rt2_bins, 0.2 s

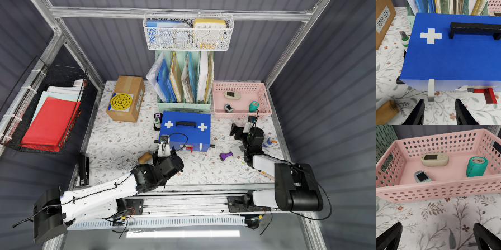R 388 -318 81, 90 -5 -44, -11 -99 -10, 92. L 239 75 153, 82 -10 -57, -9 -99 5, 41. Camera 1 1 850, 46 -2 -89, -3 -100 1

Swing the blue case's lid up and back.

0 128 128 128 128 128 128 1 132 129 124 128 129 128 145
